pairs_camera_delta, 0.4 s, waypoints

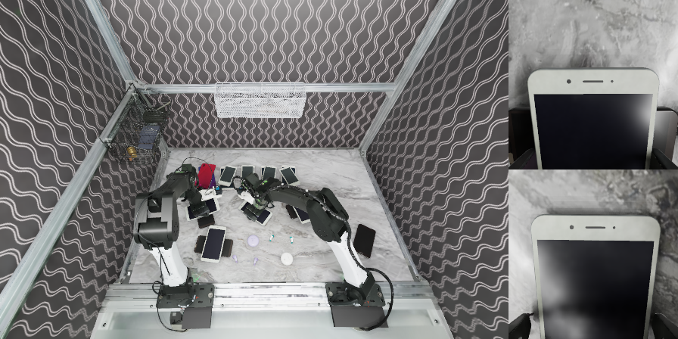R 5 190 976, -19 50 84, 58 -63 51, 89. L -226 170 956, 22 55 81, 36 72 -59, 78. Camera 900, 0 -62 -78

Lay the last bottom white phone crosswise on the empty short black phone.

R: position x=+0 y=+0 z=+0 rotation rx=+0.1 ry=+0.1 rz=+0.0 grip=-51 | L: position x=-3 y=+7 z=+8 rotation rx=+0.2 ry=+0.0 rz=-0.1 grip=-41
